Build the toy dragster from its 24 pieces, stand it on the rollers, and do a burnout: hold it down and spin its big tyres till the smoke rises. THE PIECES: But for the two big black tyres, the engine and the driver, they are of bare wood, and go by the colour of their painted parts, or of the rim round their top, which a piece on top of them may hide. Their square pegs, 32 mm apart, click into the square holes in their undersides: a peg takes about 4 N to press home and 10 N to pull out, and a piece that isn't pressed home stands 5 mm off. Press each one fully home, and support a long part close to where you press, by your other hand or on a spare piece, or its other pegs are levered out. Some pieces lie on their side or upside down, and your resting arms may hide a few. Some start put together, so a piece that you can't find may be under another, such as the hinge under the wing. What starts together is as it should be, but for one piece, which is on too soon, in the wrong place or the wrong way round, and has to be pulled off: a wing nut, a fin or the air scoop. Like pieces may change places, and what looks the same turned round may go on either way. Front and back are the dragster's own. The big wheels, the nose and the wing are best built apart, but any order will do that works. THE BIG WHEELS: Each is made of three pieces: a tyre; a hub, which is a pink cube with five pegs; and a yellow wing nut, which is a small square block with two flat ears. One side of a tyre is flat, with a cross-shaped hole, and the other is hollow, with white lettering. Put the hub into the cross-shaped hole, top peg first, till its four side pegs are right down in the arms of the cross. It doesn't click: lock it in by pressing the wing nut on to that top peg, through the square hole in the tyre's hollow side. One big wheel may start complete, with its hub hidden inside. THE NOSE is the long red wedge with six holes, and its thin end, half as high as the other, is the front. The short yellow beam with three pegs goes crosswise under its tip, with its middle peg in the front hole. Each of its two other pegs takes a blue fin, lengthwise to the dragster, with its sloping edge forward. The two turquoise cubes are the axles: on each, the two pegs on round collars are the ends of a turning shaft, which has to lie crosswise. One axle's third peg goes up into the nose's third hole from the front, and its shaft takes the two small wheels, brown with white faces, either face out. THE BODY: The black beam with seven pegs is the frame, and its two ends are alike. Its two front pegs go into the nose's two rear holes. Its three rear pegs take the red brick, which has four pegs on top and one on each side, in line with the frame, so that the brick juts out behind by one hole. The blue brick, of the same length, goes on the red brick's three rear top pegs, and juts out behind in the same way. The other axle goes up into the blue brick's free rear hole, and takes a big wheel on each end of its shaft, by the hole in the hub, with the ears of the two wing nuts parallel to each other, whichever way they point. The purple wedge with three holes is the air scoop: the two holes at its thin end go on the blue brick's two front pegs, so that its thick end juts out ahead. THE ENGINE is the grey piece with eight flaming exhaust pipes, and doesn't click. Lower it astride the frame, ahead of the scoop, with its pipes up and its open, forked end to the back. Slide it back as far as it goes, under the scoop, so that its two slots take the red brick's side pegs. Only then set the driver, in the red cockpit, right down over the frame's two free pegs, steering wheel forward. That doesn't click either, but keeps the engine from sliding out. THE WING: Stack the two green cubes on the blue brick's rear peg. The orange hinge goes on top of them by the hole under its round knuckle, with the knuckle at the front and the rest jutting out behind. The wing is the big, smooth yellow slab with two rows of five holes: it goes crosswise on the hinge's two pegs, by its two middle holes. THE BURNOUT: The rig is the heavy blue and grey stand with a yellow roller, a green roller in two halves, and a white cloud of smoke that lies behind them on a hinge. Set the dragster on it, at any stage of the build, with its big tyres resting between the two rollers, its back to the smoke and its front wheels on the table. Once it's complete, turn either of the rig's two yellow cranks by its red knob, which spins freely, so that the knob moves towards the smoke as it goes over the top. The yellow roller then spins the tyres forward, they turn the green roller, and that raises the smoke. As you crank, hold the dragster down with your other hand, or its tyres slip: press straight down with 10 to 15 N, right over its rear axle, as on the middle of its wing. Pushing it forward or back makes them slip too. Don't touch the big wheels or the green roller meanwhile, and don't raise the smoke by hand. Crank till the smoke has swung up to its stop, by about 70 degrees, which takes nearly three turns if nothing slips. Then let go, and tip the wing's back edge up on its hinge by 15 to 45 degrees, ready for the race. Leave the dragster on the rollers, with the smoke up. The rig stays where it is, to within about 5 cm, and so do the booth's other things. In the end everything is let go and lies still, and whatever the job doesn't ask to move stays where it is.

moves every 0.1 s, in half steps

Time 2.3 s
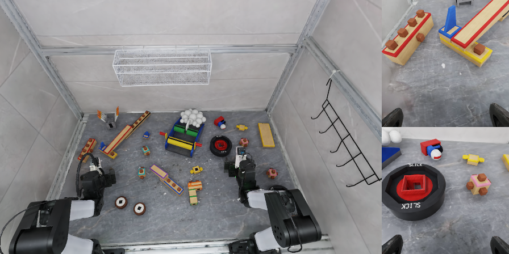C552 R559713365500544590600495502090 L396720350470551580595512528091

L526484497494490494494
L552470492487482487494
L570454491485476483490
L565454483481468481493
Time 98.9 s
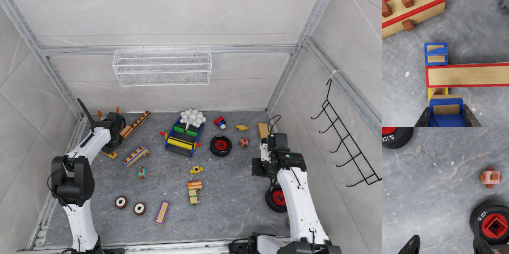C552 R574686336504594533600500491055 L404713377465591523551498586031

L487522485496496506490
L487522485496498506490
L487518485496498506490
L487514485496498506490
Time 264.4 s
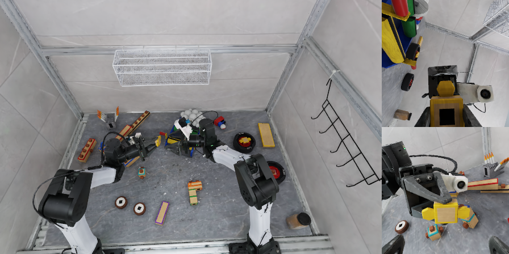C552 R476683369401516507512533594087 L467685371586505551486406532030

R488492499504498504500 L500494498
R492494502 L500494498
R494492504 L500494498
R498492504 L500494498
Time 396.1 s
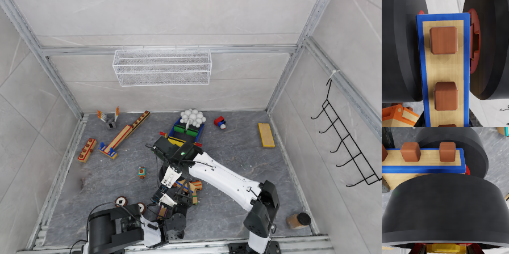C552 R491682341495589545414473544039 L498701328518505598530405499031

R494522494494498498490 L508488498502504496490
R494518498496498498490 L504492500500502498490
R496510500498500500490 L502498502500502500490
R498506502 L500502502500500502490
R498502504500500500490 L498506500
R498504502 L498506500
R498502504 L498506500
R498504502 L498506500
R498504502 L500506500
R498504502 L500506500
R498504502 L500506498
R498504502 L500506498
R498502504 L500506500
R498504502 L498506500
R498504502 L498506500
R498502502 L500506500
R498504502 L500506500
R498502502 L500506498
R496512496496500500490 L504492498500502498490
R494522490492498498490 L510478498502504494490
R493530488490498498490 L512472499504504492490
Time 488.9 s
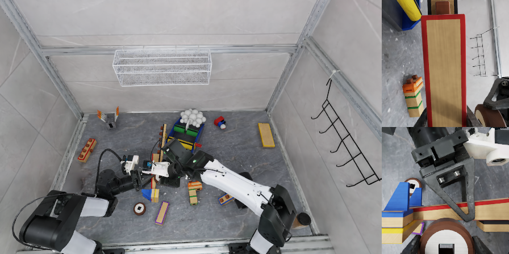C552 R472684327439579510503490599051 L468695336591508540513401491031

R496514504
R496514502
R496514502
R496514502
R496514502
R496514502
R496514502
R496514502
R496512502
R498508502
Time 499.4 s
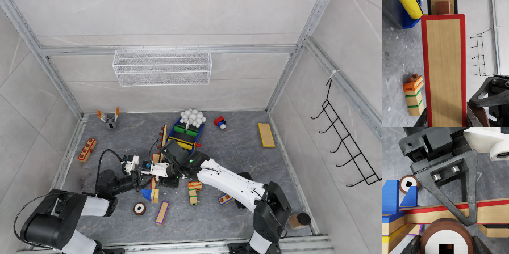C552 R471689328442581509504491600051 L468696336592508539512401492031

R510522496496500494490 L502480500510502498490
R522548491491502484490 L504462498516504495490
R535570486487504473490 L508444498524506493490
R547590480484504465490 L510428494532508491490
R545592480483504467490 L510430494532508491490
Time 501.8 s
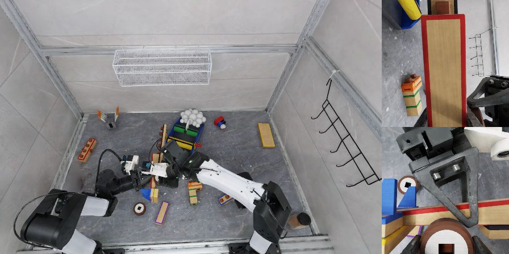C552 R471690328441580510504491600051 L467695336592507539511401492031

L500510498
L500508500
L502508498
L502506498
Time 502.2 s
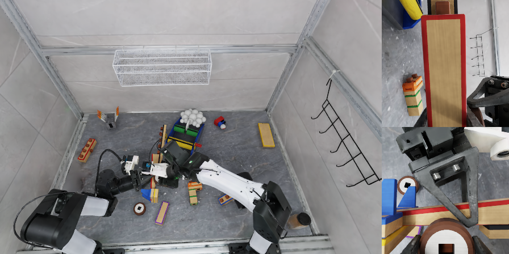C552 R471690328441580510504491599051 L467696336592508540511401493031

L502506498
L500506500
L502506498
L502506498
L502506498
L502506498
L502506498
L502506498
L502506500
L502506500
L500506500
L500506500
L500506500
L502506500
L502506498
L502506500
L500506500
L500506500
L500506500
L500506500
L500506500
L500506500
L500506502
L498506502
L498506502
L485498511510496508490
L475492519521492515490
L463486526533490522490
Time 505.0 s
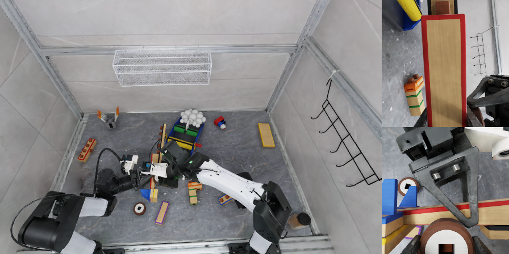C552 R470690328439579509503491599051 L466695336591509540514402488031

L452480534543486526490
R508504498498502494490 L446482538547484530490
R514510493492502490490 L440484541555482534490
R521514489488504489490 L434486543560480539490
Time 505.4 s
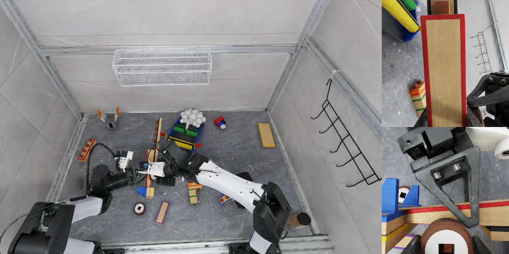C552 R466687330435575514501483599051 L462691338590510541521405478031

R527520487485506485490 L428486549568478543490
R533526485481508483516 L420488552576474545490
R541532482475510481515 L413490558582470550490
R549536480471510479513 L407490562586468552490
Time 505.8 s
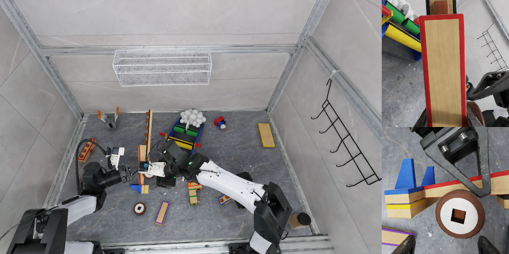C552 R468688329437577512502486599064 L452689343585511552538418457031

R525524487483506487500 L428482551568474543490
R526490495494502496500 L456476534555486534490
R538462498498498498500 L469472527545492526490
R546440494502494502500 L471470525539492522490
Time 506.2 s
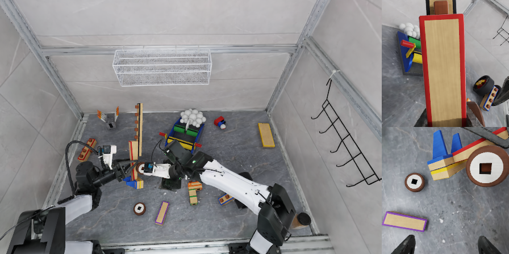C552 R475687326441580507502493600064 L445688348578511561554438443031

R544428492502490504500 L469468527539492518490
R523454489500506498500 L465464530543490522490
R507484486496524490500 L456464534549488524490
R480530493495538486500 L450462536551488528490
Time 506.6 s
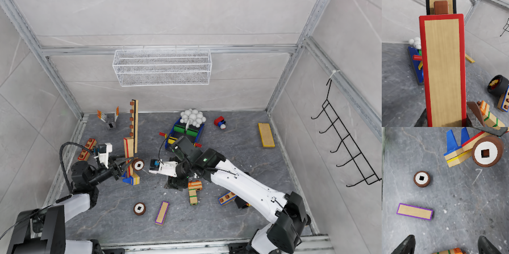C552 R479679322441580507505495600064 L439686351574508566562454436031

R456556500495546484500 L448464536551488528490
R461556514499540488500 L463466526541492522490
R455560520497544488506 L467466525541492522490
R451556520497550488506 L467468525543492524490
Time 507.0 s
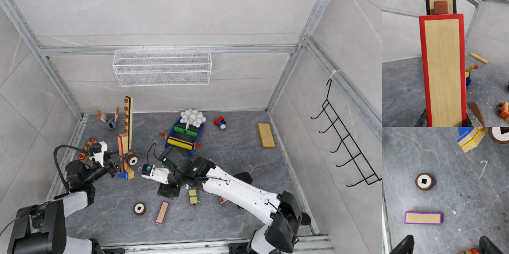C552 R474684318448584512521499598068 L433684355570505571570473433031

R452564510495554484505 L463468524541492522490
R452566498493556482500 L465466524539492522490
R458562500495558480500 L471468519535494518490
R462562502495560478500 L477468515531496515490
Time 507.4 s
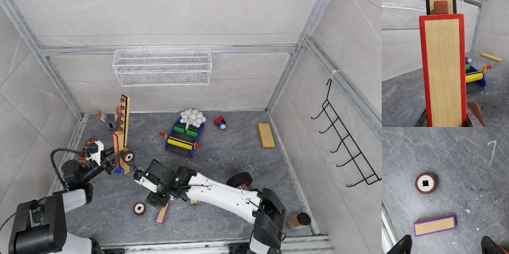C552 R468693313459590516541502591071 L428682358567501575574490434031

R460562502495560480500 L481474513525498513490
R460564500495560480500 L485476511522498511490
R460566498497560480500 L488478509518498509490
R462566496497560480500 L488482507516498507490
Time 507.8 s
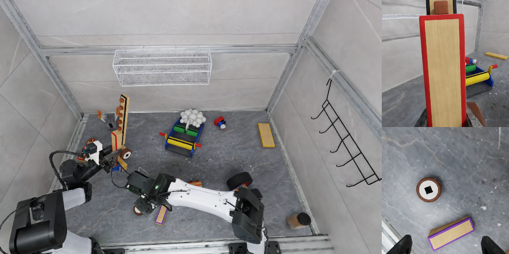C552 R461700309472594518562503578071 L426680359566498575575499434031

R462562496499556482500 L498492502506502498490
R464558498499552484500 L508502496496504492490
R478546507503540488500 L510502496494506492490
R482542509505534488500 L508500496496504492490
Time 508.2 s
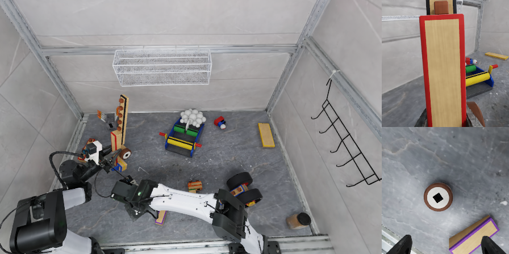C552 R455706306480596518577504563071 L426680359566497575575499434031

R484542509505530488500 L504500498496502494490
R481536511506522490500 L502500498498502494490
R486544509507518488500
R491546512509516488500
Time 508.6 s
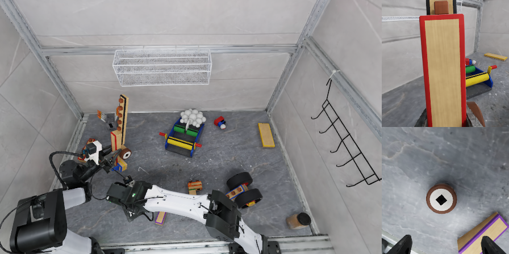C552 R453707305484597518583504555071 L426680359567497575575499433031

R489544514508512490500
R491544516510510490500
R491544520510506490500
R491546522510504492500
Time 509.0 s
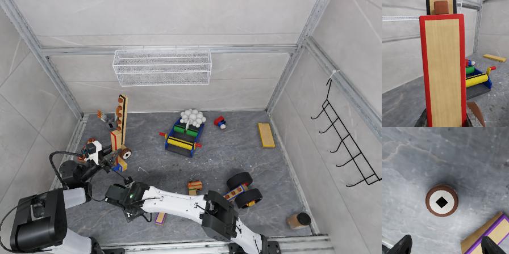C552 R453710305486597518585503552071 L426680358567496574574497433031

R491540520510504492500
R491542522512502493500
R491546522512502493500
R493546522512502493500
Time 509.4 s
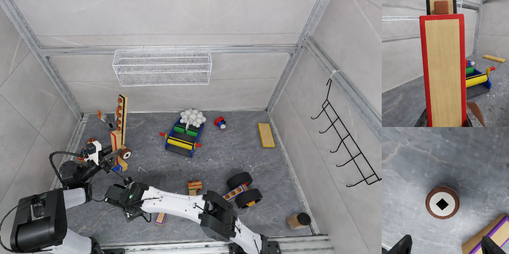C552 R452711305485597518585503552071 L426680358567496574574497433031

R495544522510502492500
R497542520510502492500
R499542520510502490500
R499542520510502490500
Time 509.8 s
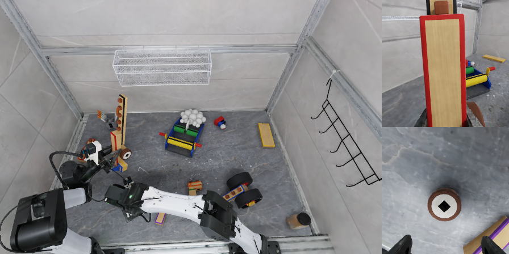C552 R451711305484597518585504552071 L426680358567496574574497433031

R501542518510502490500
R501542518510502490500
R501542520510502490500
R501542520511502488500
R503544518511502488500
R503542518511502488500
R503542518510502490500
R503542518510502490500
R500500500500500500500
R500500500
hold
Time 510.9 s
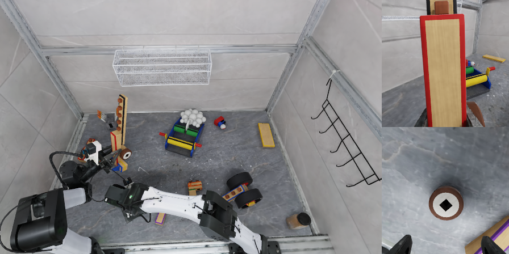C552 R451712304484597516585505553071 L426680358567496574574497433031

R500500506
R502500510506502498500
R502500510506502498500
R501500512508502498500
R499500512508502498500
R499500512508502498500
R499500512508502498500
R499498512508502500500
R499498512508502500500
R499500512508502500500
R499500512508502500500
R499500512508502500500
R499500512508502498500
R499500512508502498500
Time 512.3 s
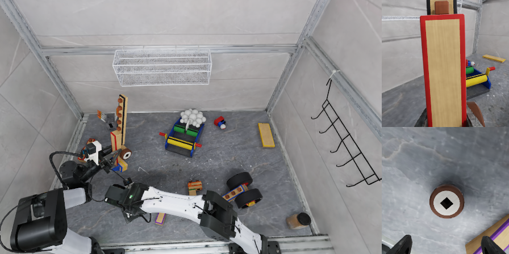C552 R451711304484598515585505552071 L426680358567496574574497433031

R499502512506502498500
R500502510506500500500
R500502510
R500502510
R500500510506502500500
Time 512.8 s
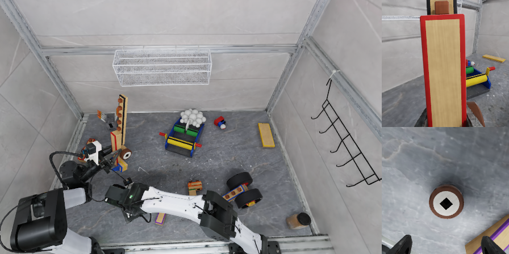C552 R451712304484597516585505552071 L426680358567496574574496433031

R500500510
R500500508
R500502508
R500500508
R500500508
R500500508
R500502508
R500502508
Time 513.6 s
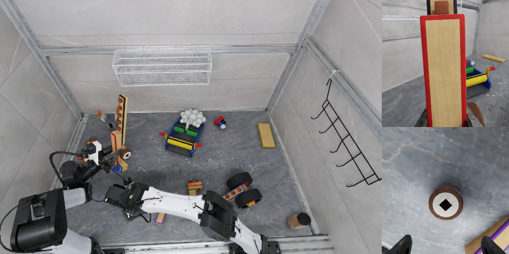C552 R451711304484597517585505552071 L426680358567496574574496433031

R500502506
R500502506
R500502504
hold
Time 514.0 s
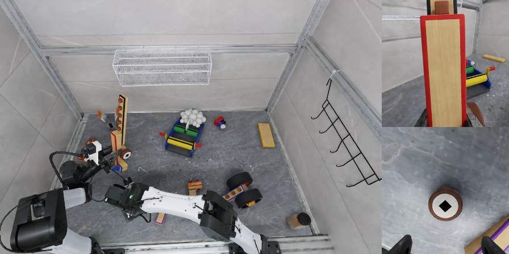C552 R451711305484597518585505552071 L426680358567496574574496433031

hold
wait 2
R502512508504500496500
R501532516508502490500
R503542518511502488500
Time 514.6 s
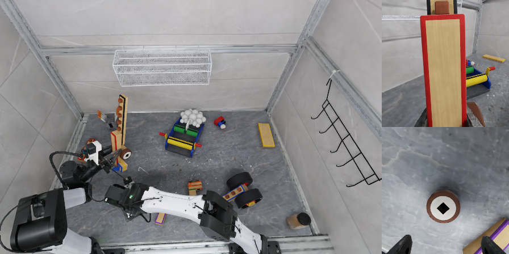C552 R451711306484597520586503552071 L426680358567496574574496433031

R501542514507500488500
R500542508502500490500
R500540504500500490500
R500536502500500492500
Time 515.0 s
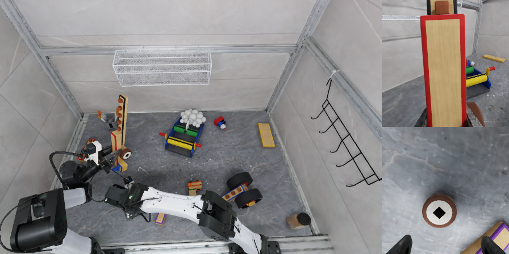C552 R452712307486596523586500551071 L426680358567496574574496433031

R500534502500500492500
R500534502500500492500
R500534500498498492500
R500534500498498492500
R500534500498498492500
R500534500498500492500
R500534500498500492500
R500534500498498492500
R500534500498498492500
R500534500498498492500
R494540498498500494500
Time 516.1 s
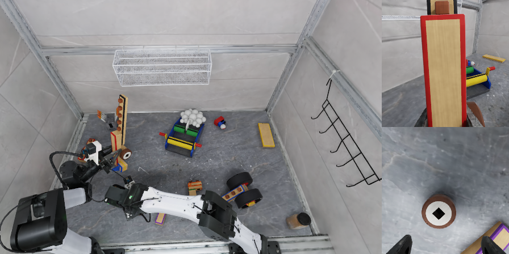C552 R451712307486596523586500551071 L426680358567496574574496433031

R490544496498500494500
R488542495
R486536493
R484528491
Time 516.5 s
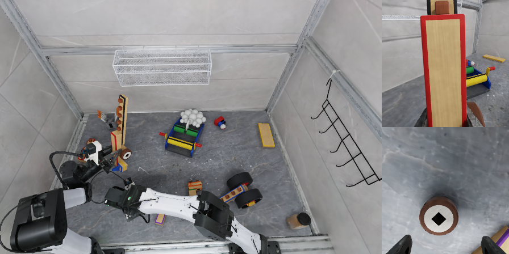C552 R451716307488597523586499551071 L426680358567496574574496433031

R482524491
R482522493500502500500
R484518497
R486514499
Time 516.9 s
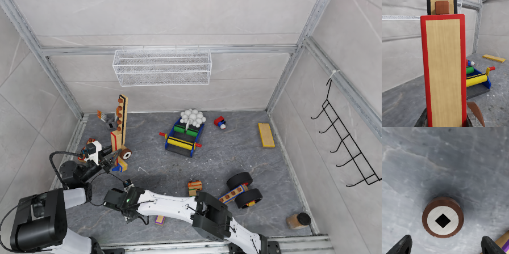C552 R450718306488597523586499551071 L426680358567496574574496433031

R488512499
R490512500
R490512500
R490512500
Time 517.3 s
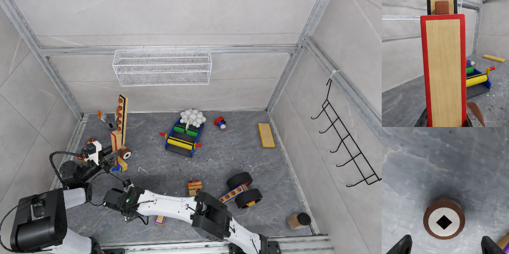C552 R449718306488597523586499550071 L426680358567496574574496433031

R494512498
R496506498
hold
hold
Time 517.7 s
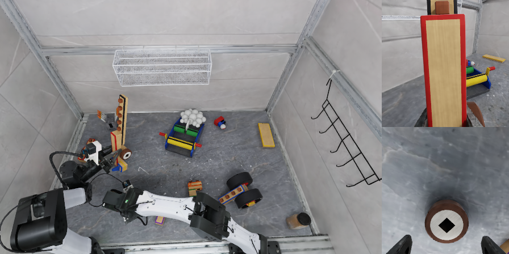C552 R449720306488597523586499550071 L426680358567496574574496433031

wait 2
R500512506
R500520510
R500520510
R502524510
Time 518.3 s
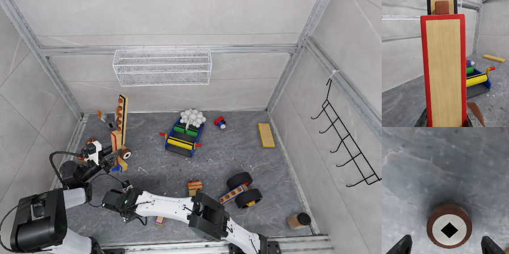C552 R448721306487596523586499550071 L426680358567496574574496433031

R504524508
R504526508
R508530508
R510534508
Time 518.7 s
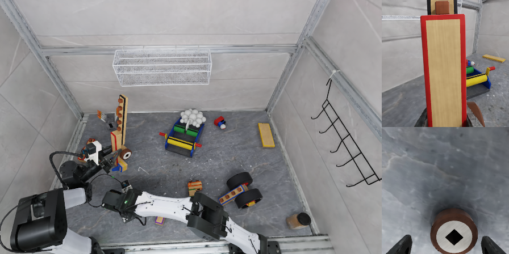C552 R446722307486596524586500550071 L426680358567496574574496433031

R512534509
R514532509
R514526509
R516522507
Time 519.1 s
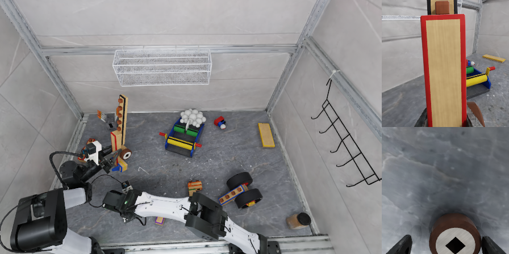C552 R446725307486596524587500550071 L426680358567496574574496433031

R514518507
R516518505
R516518505
R516518505
R516518505498500494500
R516518505498500494500
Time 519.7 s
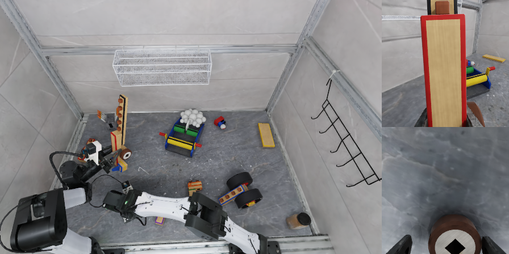C552 R446725307486596524587500550071 L426680358567496574574496433031

R514514505
R514512503
R512510503
R510508502
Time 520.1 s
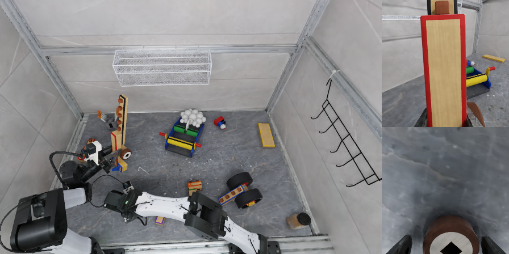C552 R447726308487596523587499550071 L426680358567496574574496433031

R506504502
R506504502
R506504502
R506504502
R506504500
R504504500
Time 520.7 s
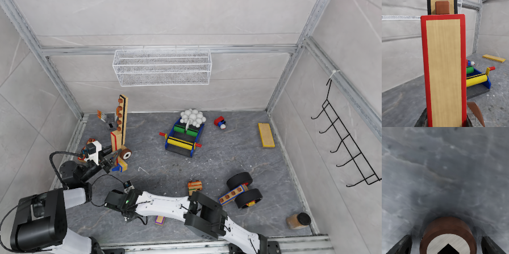C552 R448727308488596523587499550071 L426680358567496574574496433031

hold
hold
hold
R500500498500498500460
R500500498500498500460
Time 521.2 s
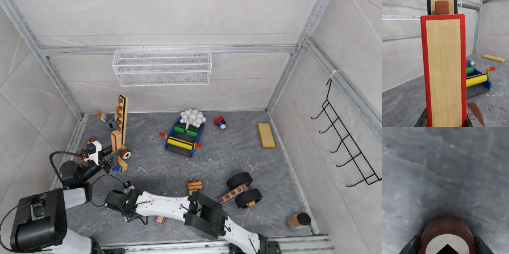C552 R448727308488597523586498550052 L426680358567496574574496433031

R500500498500500500460
R500500498500500500460
R500500498500500500460
R500500498500500500460
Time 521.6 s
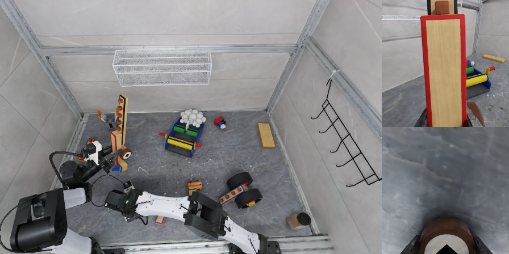C552 R448727308488597523586498550051 L426680358567496574574496433031

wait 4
R504470498
R508440496
R510418496
R510390500500502502490
R506370506502504506490
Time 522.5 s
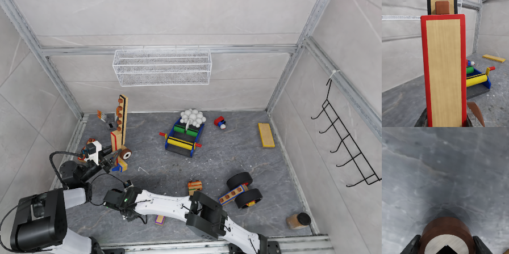C552 R449722308492597522586496550051 L426680358567496574574496433031

R521366517502508508490
R539368526502514506490
R553374534502518506490
R552374538502520508490
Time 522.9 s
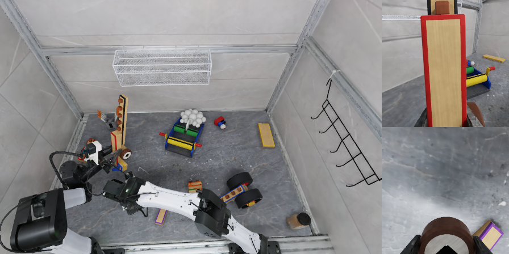C552 R454709312493597522589496546051 L426680358567496574574496433031

R554378538504520508490
R556378537504520508490
R541402524504516508490
R551414526504518506490
